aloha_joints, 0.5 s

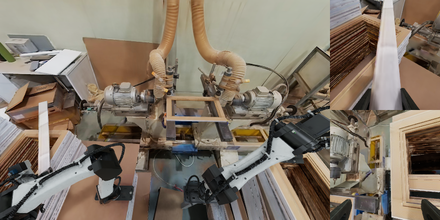R joints -65 74 102 -74 0 34, 131 -516 383, 30 -62 -72, -92 1 -39, 94. L joints 124 69 70 -90 62 88, 27 468 285, 73 50 -47, 57 -82 1, 40. Camera -111 -9 849, 66 -2 -75, 1 -100 3
[2.161, 1.198, 1.216, -1.577, 1.083, 1.544, 0.43, -1.129, 1.287, 1.778, -1.298, -0.004, 0.596, 1.00]

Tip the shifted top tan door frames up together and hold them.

[1.834, 1.100, 1.261, -1.420, 1.161, 1.217, 0.00, -1.129, 1.287, 1.778, -1.298, -0.004, 0.596, 1.00]
